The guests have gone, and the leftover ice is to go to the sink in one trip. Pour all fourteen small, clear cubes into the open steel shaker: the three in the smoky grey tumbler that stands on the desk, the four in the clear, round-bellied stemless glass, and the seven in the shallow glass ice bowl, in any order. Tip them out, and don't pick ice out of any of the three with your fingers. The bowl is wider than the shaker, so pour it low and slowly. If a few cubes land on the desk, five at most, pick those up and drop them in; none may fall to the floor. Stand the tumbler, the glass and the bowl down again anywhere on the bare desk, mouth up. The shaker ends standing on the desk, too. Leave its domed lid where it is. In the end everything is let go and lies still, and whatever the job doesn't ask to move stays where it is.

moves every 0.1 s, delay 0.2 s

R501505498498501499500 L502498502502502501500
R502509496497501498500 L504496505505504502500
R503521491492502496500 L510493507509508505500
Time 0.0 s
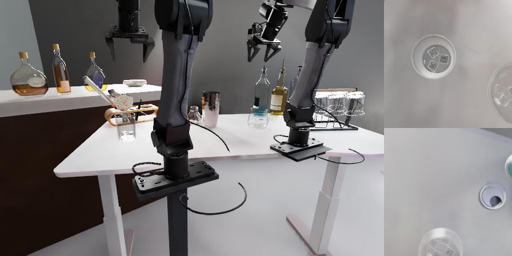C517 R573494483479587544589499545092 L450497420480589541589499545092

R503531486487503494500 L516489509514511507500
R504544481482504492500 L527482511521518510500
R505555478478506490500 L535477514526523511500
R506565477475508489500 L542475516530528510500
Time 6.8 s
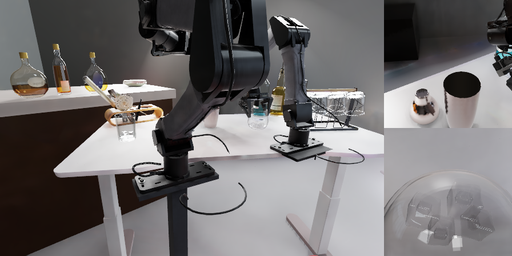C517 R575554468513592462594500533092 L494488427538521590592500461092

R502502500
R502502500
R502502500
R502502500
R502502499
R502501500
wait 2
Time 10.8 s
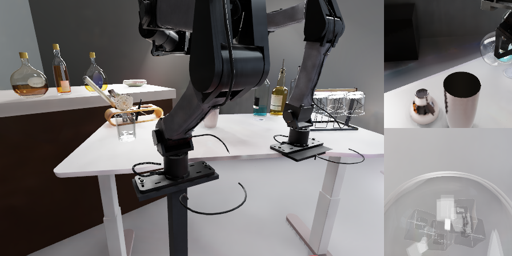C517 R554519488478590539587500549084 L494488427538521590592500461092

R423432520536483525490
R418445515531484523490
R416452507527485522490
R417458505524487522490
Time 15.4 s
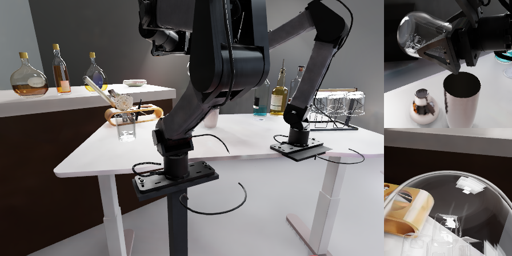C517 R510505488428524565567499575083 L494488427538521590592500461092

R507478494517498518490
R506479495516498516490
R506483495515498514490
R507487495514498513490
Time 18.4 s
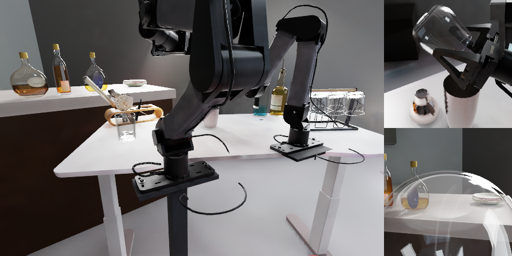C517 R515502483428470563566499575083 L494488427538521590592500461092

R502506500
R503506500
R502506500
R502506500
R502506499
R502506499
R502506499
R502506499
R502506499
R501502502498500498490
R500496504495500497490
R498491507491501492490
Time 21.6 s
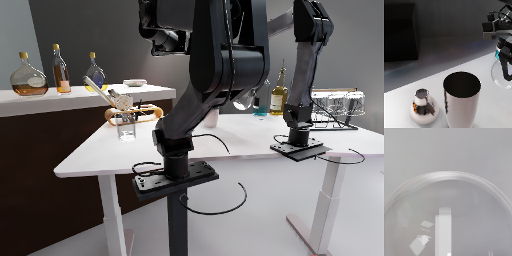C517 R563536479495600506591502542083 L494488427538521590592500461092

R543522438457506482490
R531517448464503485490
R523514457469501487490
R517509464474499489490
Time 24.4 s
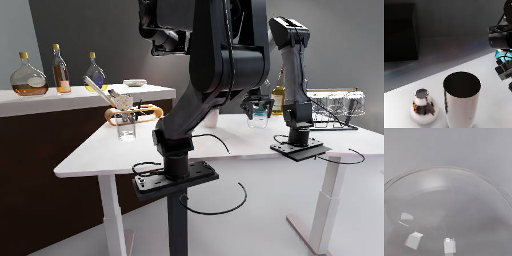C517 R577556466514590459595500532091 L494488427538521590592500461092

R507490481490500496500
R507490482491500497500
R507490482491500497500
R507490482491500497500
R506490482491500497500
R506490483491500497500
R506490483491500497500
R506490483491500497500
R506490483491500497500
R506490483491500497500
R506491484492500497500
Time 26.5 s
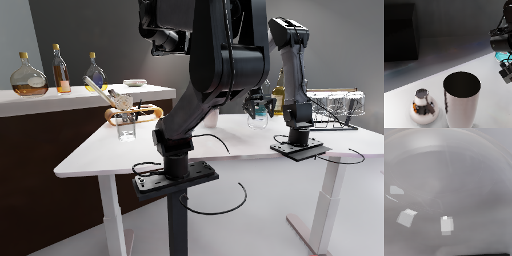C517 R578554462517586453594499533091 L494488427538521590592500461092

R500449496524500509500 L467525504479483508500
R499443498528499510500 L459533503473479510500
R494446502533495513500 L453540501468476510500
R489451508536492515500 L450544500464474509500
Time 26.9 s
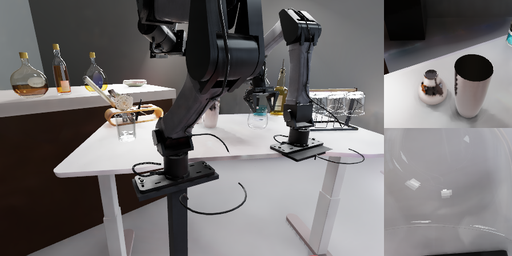C517 R579545462512594468595499532091 L490492428530534589595498469092

R484455509538488517500 L449546497461473507500
R480458511540485519500 L448545495461473506500
R479459510540482520500 L448543492461472503500
R478457511540481521500 L448541490462471501500
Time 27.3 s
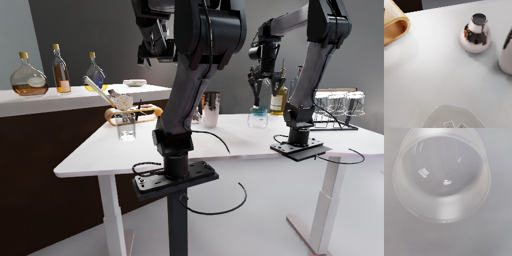C517 R579530461501600502593498537091 L476503431508563577600497492092

R478454511540480523500 L449540489462470498500
R477452511540479524500 L451536488463471497500
R477451510540478525500 L451535487463470494500
R475449508540476525500 L452535486463470491500
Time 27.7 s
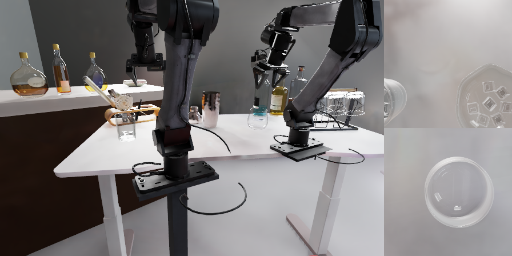C517 R576520459482593532587499550091 L462517433494587549599498516092

R474448505539475526500 L456534485465471489500
R472446501538473527500 L461533483466472488500
R470446498537471529500 L471527481471476488500
R468445495537470531500 L478521480474480488500
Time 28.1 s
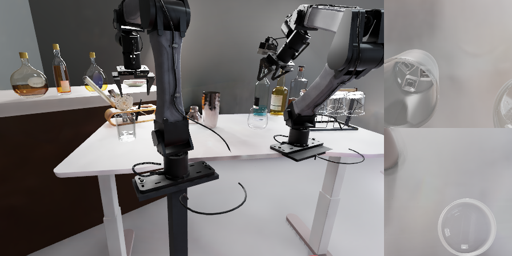C517 R575512458459575552581503559091 L446527436495598519591497542092

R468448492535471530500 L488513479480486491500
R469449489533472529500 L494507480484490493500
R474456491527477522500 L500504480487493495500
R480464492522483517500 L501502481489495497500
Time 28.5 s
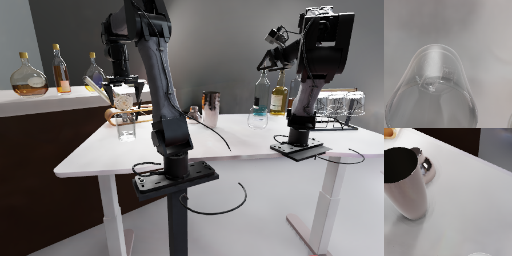C517 R572502458434547559569507572091 L438534436502600502582497557092

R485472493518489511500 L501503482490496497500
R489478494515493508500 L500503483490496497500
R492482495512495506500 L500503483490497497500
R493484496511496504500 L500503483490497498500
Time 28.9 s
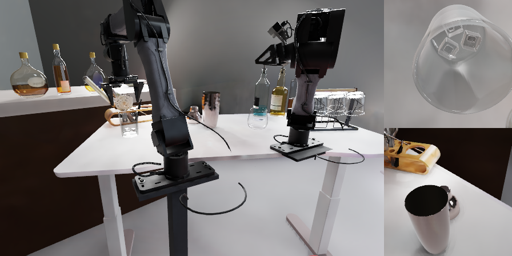C517 R568496458422530554558506581091 L438534436504600500581497559092

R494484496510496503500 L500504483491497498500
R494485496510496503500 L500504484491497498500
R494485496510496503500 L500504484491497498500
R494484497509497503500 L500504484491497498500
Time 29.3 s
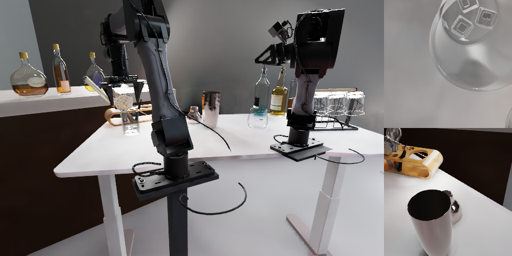C517 R567495457420528554557505582091 L438533435504600500581497559092

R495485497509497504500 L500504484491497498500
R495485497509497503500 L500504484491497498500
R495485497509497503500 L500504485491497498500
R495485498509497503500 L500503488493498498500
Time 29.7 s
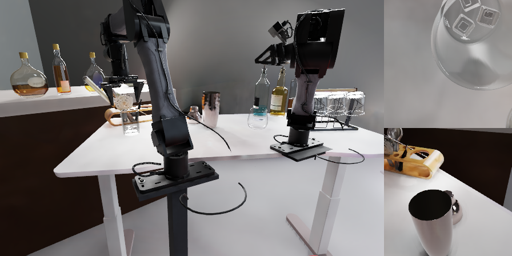C517 R567495457420528554557505582091 L438533435504600499581498559092

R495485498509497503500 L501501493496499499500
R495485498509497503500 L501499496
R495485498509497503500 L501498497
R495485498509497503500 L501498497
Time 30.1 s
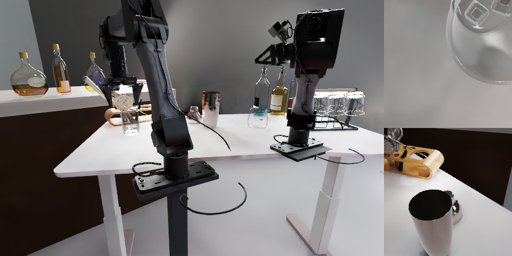C517 R567495457420528554557505582091 L438535432505600493579500561092

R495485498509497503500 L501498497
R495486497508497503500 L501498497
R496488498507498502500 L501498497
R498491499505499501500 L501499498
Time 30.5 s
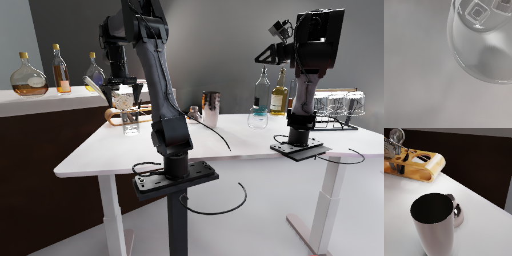C517 R567495457420526553556505583091 L438535432505600493579500561092

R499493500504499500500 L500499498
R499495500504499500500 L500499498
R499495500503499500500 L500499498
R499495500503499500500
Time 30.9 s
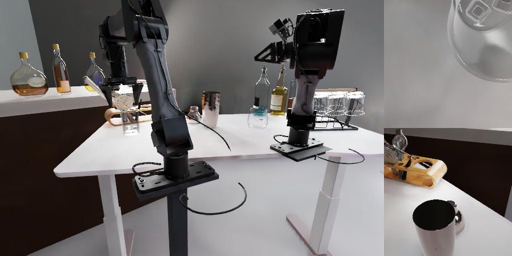C517 R566493456418523553555503583091 L438535432506600492579500561092

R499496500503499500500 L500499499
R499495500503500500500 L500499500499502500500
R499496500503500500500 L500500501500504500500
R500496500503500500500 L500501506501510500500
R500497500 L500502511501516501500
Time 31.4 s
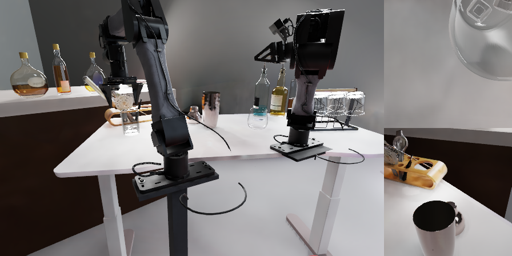C517 R566493456418522553555503583091 L438534432505600492579501561092

R500497500 L497501518503525502500
R499498500 L495501524505532503500
R499498500 L496501528506538503500
R499498500 L496501531507543504500
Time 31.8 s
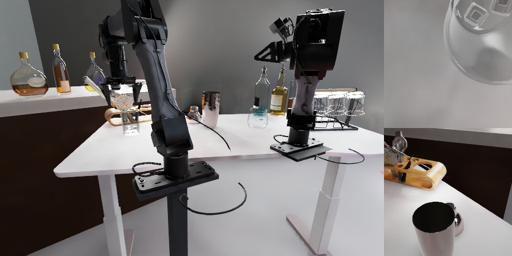C517 R566492456418522554555502583091 L437534433504600492585501552092

R500498500 L496501532507545503500
R500498500 L497501532507546502500
R500498500 L498501530507545500500
R499498500 L501501527506543499500
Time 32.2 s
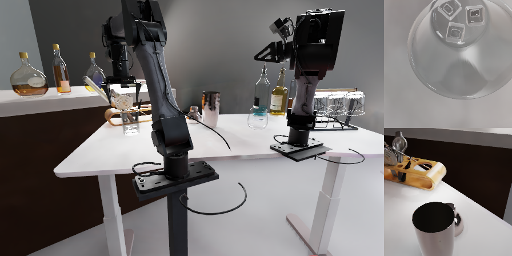C517 R566492456418522554555502583091 L436534439501600495598500519092

R499498500 L502501522505538499500
R499498500 L505502518504533498500
R500498500 L507502513503525498500
R500498500 L507502511502518497500
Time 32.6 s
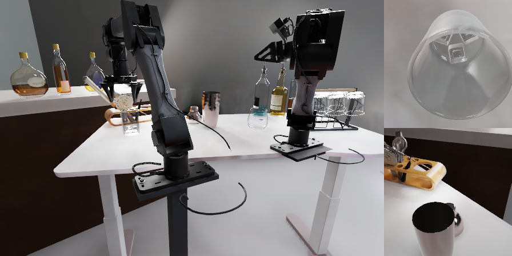C517 R566492456418522554555502583091 L434534444499600498599501487092

R500498500 L508502510502512497500
R499498500 L508502509502509497500
R499498500 L509503507501507497500
R499498500 L510502507501506497500
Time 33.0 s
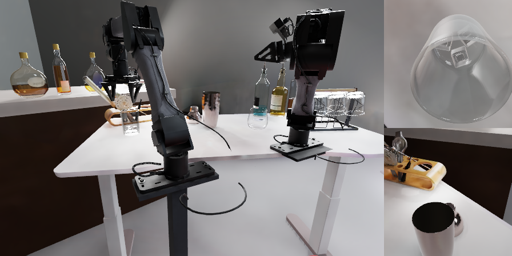C517 R566492456418522554555502583091 L433534446498600499596501471092

R500498500 L510502507501506497500
R500498500 L509502507501505497500
R500498500 L509503506501505497500
R499498500 L509503506502505497500
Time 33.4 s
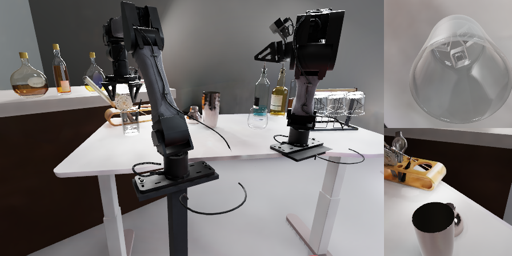C517 R566492456419522554555502583091 L433534446498600499595501470092

R499498500 L509503506502505497500
R499498500 L509503506501505497500
R500498500 L509503506501505497500
R500498500 L509503506502505497500
R500498500 L509503506501505497500
R499498500 L509503506501505497500
R499498500 L509503506501505497500
R499498500 L509503506502505497500
L509503506501505497500
R500498500 L508503505501504497500
L507503505501503497500
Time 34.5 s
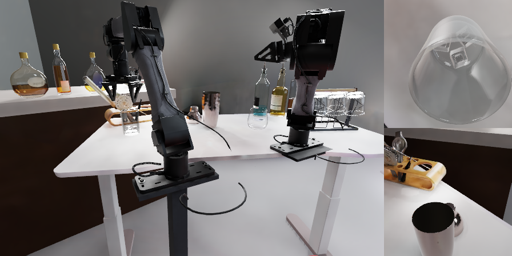C517 R566492456419522554555502583091 L433533446498600499595501469092

L507503505501503497500
L507503505501503497500
L507503505502503497500
L507502505502503497500
L507502505502503497500
L507502505502503497500
L507504504500503498500
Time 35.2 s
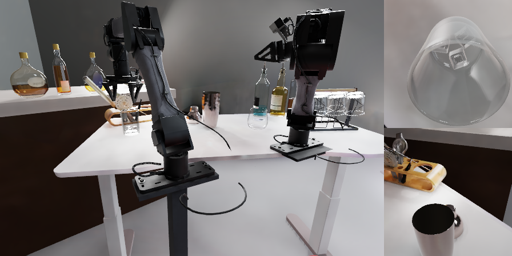C517 R566492456418521554555502583091 L433534446498600499595501468092

L507506503498503498500
L508512505494502500500
L508518506491502501500
L508523507488502503500
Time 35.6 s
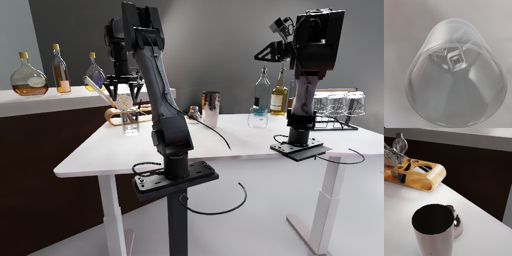C517 R566492456418521554555501584091 L434534447499600499594501467092

L507525505486502504500
L502527504487500506500
L499528502489499507500
L496527500491498507500
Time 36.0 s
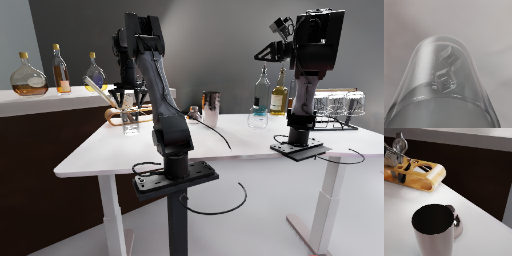C517 R566492456418521554555501584091 L438542450499599488592496462092

L494526499492498507500
L494525498493498507500
L494524498493498506500
L495517498495498506500
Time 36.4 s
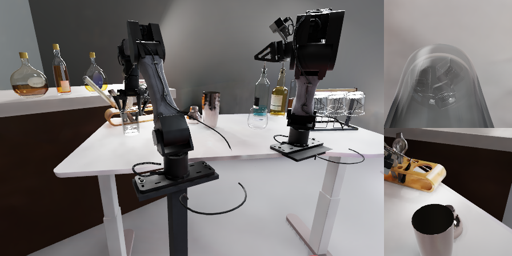C517 R566492456418521554555501584091 L438549451496598479592496462092

L495511499496498505500
L496508500498498504500
L496507500498499504500
L497506500498499503500
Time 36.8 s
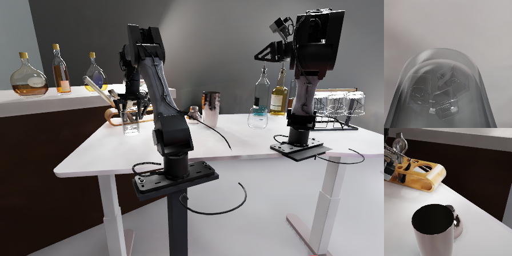C517 R566492456418521554555501584091 L438552450493597475593497463092

L497506500499499503500
L498506501499499503500
L498506501499499503500
L497506501499499503500
L497506501499499503500
L497505501499499503500
L498506501499499503500
L498506501499499503500
L497506500499499503500
L497506500499499503500
L497506501499499503500
L498506501499499503500
L497506501499499503500
L497505501499499503500
L497505501499499503500
L498505501499499503500
L498506501499499503500
L497506501499499503500
L497506500499499503500
L497506500499499503500
L497506501499499503500
L497506500499499503500
L498506501499499503460
L498505501499499503460
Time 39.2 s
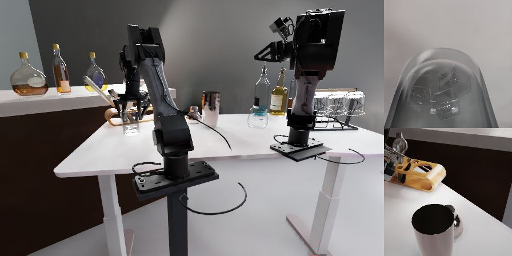C517 R566492456418521554555501584091 L437552450493596474593497463092

L498506500499499503460
L498506500499499503460
L498506500499499503460
L498506500
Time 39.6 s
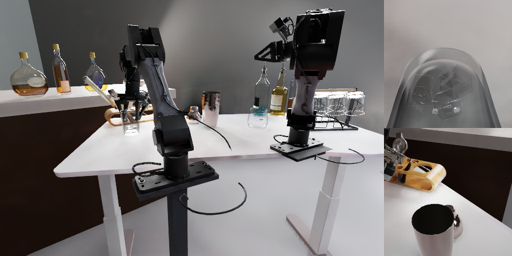C517 R566492456418521554555501584091 L437552450493596474593497463074

L498506500499499503490
L496495501502499505490
L495484502505499507490
L501475505508499504490
L508467508511498500490
L519456519519498498490
